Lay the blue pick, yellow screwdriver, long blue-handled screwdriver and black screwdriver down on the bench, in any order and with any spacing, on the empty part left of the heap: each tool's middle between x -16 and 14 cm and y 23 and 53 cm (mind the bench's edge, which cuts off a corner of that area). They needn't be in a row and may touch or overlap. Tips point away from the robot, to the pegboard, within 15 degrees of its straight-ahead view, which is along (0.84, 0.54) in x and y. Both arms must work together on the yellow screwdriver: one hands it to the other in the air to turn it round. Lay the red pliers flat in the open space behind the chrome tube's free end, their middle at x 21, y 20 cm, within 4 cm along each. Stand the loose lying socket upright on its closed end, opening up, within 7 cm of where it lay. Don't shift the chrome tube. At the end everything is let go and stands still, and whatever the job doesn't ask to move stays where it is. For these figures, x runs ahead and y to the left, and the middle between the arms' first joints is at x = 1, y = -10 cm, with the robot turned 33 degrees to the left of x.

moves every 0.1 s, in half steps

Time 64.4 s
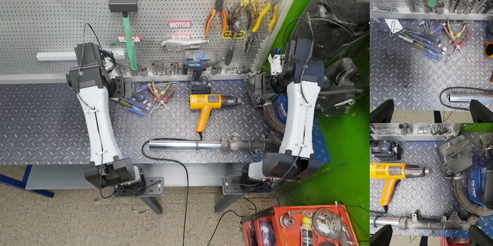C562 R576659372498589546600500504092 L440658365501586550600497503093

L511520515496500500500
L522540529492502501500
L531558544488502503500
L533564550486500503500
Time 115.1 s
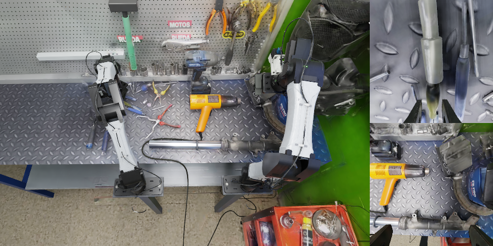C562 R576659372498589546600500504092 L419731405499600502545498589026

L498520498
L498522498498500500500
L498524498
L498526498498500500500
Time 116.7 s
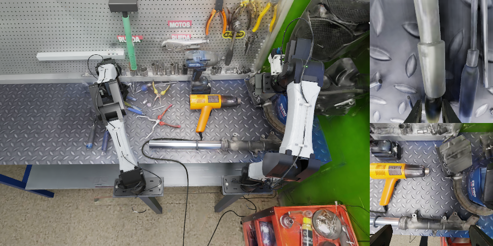C562 R576659372498589546600500504092 L419735405500600501545499589026

hold
hold
hold
L498498500500500500475
L498498500500500500475
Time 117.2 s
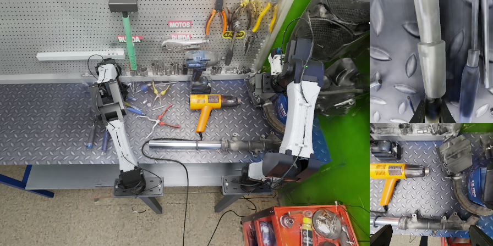C562 R576659372498589546600500504092 L419736405500600501545499589018

L498498500500500500483
L498498500500500500483
L498498500500500500483
L498478504504500502490
L497456508508500503490
L495436512514500505490
L493416516518500505490
L493418516518500505490
L495428516516500505490
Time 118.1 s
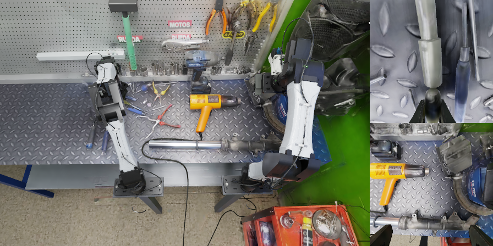C562 R576659372498589546600500504092 L419732406499600503545497589018

L497442514514500505490
L497450512512500503490
L497450510512500503490
L497450510510500503490
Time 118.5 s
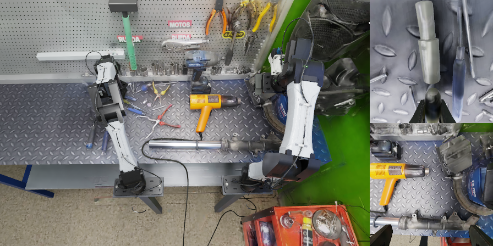C562 R576659372498589546600500504092 L419730406498600505545496589018

L497456508510500503490
L497472508508500501490
L496488506
hold
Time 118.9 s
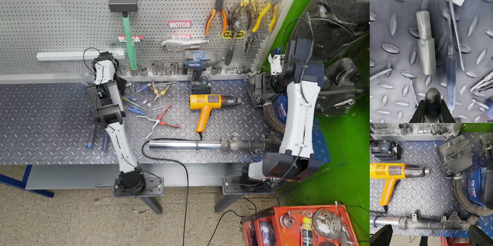C562 R576659372498589546600500504092 L419725407497600509545493589018

hold
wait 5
R478506497505498508500 L514496493498496494490
R456512495509498513500 L523490486497490488490
R429520489516496523493 L535480478497484482490
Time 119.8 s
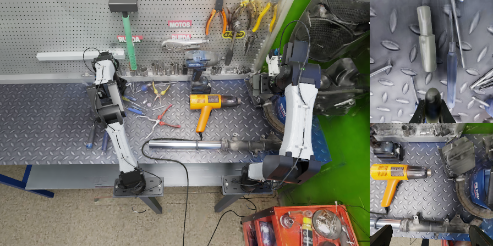C562 R573661372496587549600502506091 L420725406500600508543493590018

R413520484518496531493 L542472473499478478490
R417518482516498531500 L542468473499478480490
R415520484514498533495 L548472467497476478490
R413524484514500535495 L553484460492474474490
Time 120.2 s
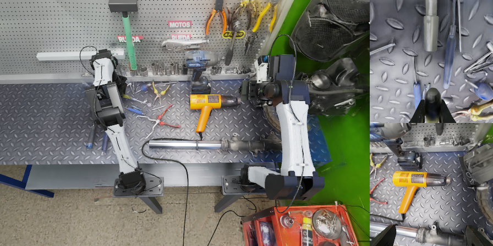C562 R560664371483579559599513510083 L424718403507599509534489594018

R417526484510500535500 L555490458490476473490
R418526479510500535500 L557490458490476473490
R417526482510500535500 L559486458490476473490
R421526481508500534500 L559484460490476473490
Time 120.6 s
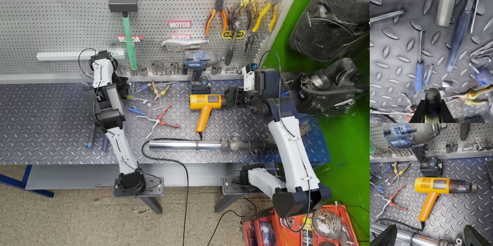C562 R546668369468568566594528517081 L430715399518598508522488597018

R425528483508502534492 L559484460490476473490
R425530485510504531492 L561484458490476471490
R433532484508504530495 L559486458488476473490
R435532486508506528495 L561486460488476473490
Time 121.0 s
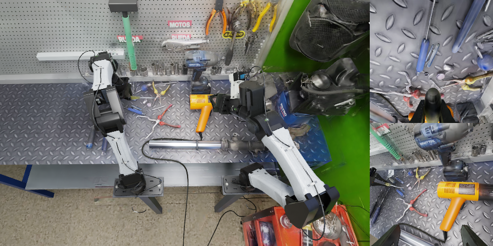C562 R531671367454555570587542525072 L437710395527596510510487599018

R435532488510508529495 L563484460488476471490
R439532488508508528500 L561486458488476471490
R443536490508508526495 L561486458488476471490
R441534492510508527500 L561484458488476471490
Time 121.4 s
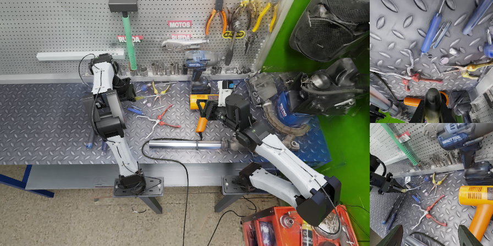C562 R517674365444539573578553532066 L443706390537592511497489599018

R445534492508508524500 L559486460488476471490
R443540494507508522495 L559486460488476471490
R440542496510508523495 L561486458488476469490
R443546494507506520500 L560486462488476471490
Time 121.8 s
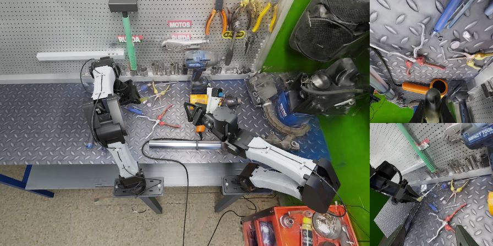C562 R504677363437521575568562540061 L450702384546588513486493599018

R444550496505506518500 L560484466490476469490
R440546496509506521500 L560484466488476469490
R444546496509506517500 L558486464488478469490
R450556505505504514492 L556486466488478469490
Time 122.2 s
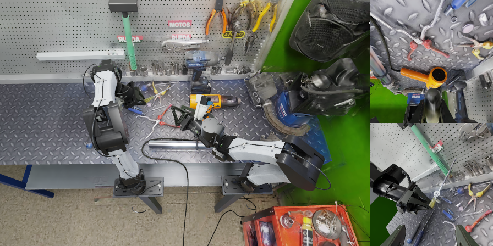C562 R492680363434504575557568547059 L457698380554582518474496597018

R457548515507504514492 L554488468488478471490
R461544517507502512500 L550492471488480473490
R467542512505500508500 L544494473486482475490
R473530512502500506500 L538500475487486479490
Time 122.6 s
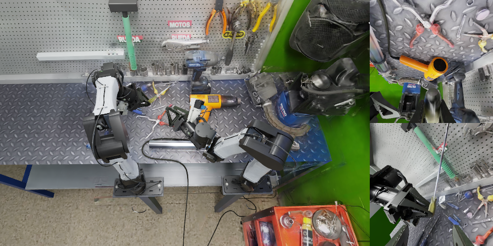C562 R486686365435494575551570550053 L462694377559577522466499594018

R477516514504500506500 L533504480487490481490
R477504514505500508500 L529506480489492483490
R479498515505500508500 L525508482489494485490
R481500515504500506500 L525508482491494487490
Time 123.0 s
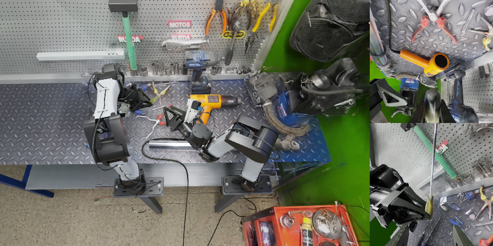C562 R483688367435490575549571551053 L464693376562575523462502592018

R483500515505500508500 L525508484491494487490
R483500515505498508500 L523508482491494487490
R487502513 L521510485489496489490
R491500511 L519512487489498489490
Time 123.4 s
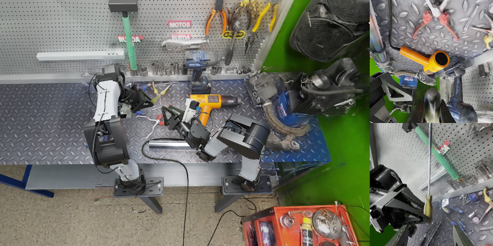C562 R481689369435488575547571552053 L465692375563574525460503592018

R494496506 L517514489491498491490
R494494506 L515514489491500491490
R494494506 L515516487491500493490
R496494506 L515516487491500493490
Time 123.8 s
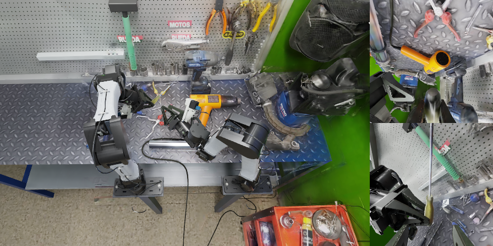C562 R481689369435487575546571553053 L466693374564573524460505591018

R496496504 L511512491493500492490
L508506495496500494490
L504504498
L502504500
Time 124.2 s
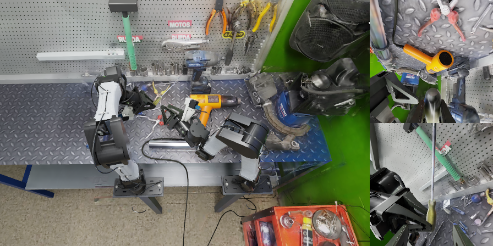C562 R480689369435486574546571553053 L467694374566572522460508591018

L500504500
hold
L500504500
L500504500
L500504500
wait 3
R491498513500500500480
R483496521500500500480
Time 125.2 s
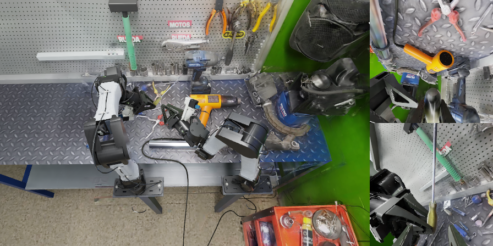C562 R479688371435485575545572553039 L467694373566572522460509591018

R480496525500500500490
R481502521
R485504513
R487506511498500496493
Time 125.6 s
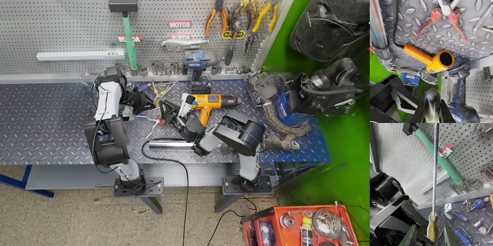C562 R477687374435485575545572553032 L467694373566572522460509591018

R489504511498500496493
R489502513
R489502513
R489504511
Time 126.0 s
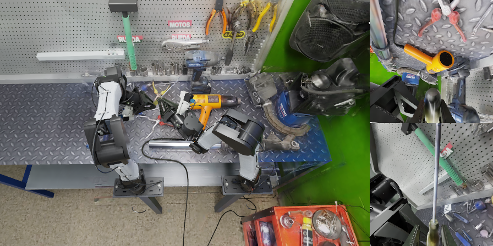C562 R475686376436485575545572553027 L467694373566572522460509591018

R492506507500498498472
R494508502500498498472
R494504496500496498488
R494502496500498498488
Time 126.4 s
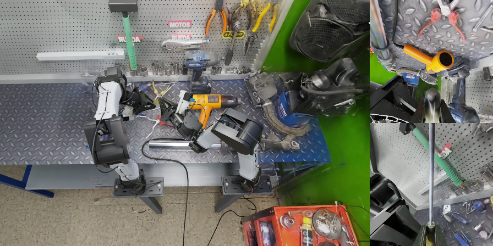C562 R475687377436486575546572553012 L467694374566572522460509591018

R494502496500498498488
R494502496
R496502496
R496502496
R496502498
hold
L500500500500500500517
L500500500500500500517
L500498500500500500514
R504496500
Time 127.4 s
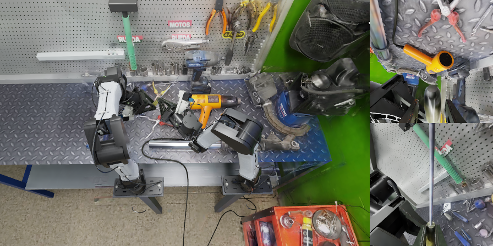C562 R474688377435487574546571553012 L467694374566572522460509591034

R504496502
R504498502
R504498502 L480478493
R504498502 L459456487
R504498502 L438448498509504507500
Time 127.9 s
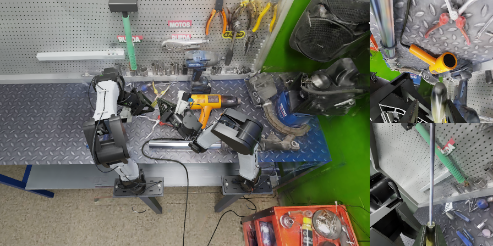C562 R473687376433486573545571554012 L464691370567572518460514590034

R506500504 L427452511517510515500
R498508498494500494490 L431478521518518523500
R487516491485496489490 L433500520516524529500
R475516480477494486490 L435512520514526533500
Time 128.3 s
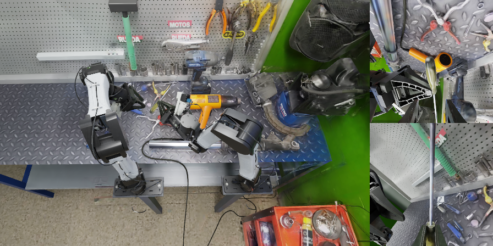C562 R473695377434499575553570548012 L456688372563576517466507594034

R466498470473490490490 L433516519512526535500
R457480461472488494490 L431516519512524535500
R455480463470488496490 L429518517511524537500
R453484463468490496490 L429518515511524537500
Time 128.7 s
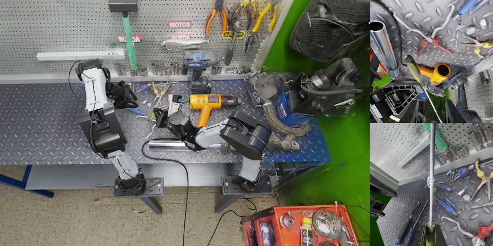C562 R468702372432525569563568537012 L448690374553584514477499597034

R451488461466490494490 L429516515509524538500
R447488459464488494490 L427516515508524536500
R445486460464488496490 L425516515508524536500
R443484460464488498490 L425518513506524536500
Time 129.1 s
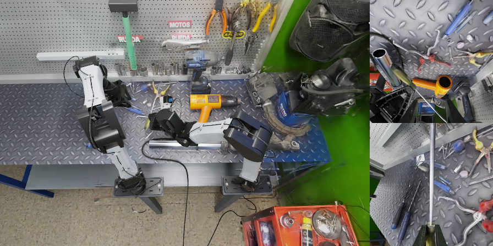C562 R462707367435548559572564526012 L441693376543590511489493599034

R441494458462488495490 L425516515507524538500
R439508456459486491490 L425516517507524538500
R439524456459486489490 L423514517509524538500
R441532454457486487490 L421514519509524540500
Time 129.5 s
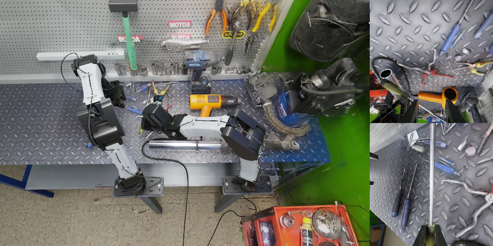C562 R455710362440567544579559517012 L434696378531595509502490599034

R441532452457488485490 L419514519509524540500
R439528452457488485490 L419512519509524540500
R439524450457488487490 L419512519507524540500
R441526450455488485490 L419512517507524540500
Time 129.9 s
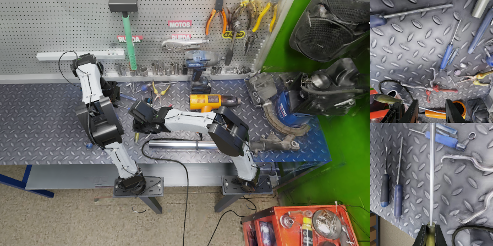C562 R449716357450583525587549509012 L426699380518598510516487598034

R441530450455488485490 L419512517507524538500
R439532450455488485490 L419512515505524538500
R440534448455488483490 L423514511503522538500
R449536451461490487490 L430516509500520532500
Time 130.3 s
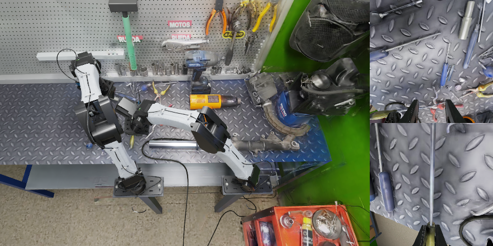C562 R442722352463593504593537504012 L417700384504599514529485594034

R453536457465492490490 L440516502498516528500
R468540464476494496490 L456516495495510520500
R476538472484498503490 L467514492495506514500
R486534475490500503490 L473510492495502510500
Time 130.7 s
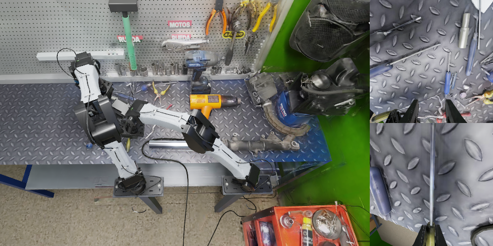C562 R437727350465594494594535504012 L414702384498599515536487592034

R494532476492500501490 L474508494497500508500
R502538476492500497490 L476508496497498508500
R504540476492500495490 L476508496497498508500
R504538476490500495490 L482508495496498506500
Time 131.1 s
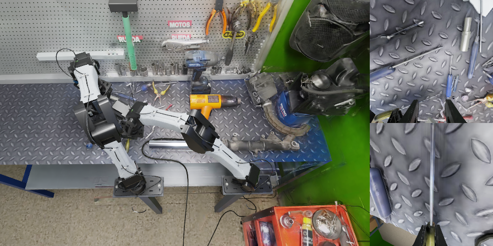C562 R436729350464593495593536504012 L412702384496599514536489593034

R504540476492500495490 L488506497
R504544476492500495490 L494502498
R506542476492500495490
R506536476492500495490
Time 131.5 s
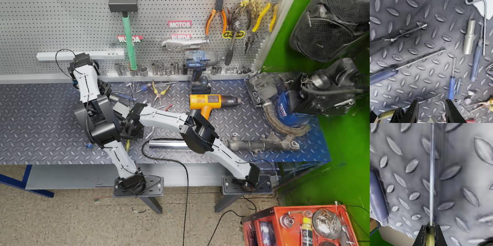C562 R436732349464593494593536504012 L411703383495599512536490593034

R507530478492500495490
R507526478492500495490
R505526478492500495490
R505522480492500497490
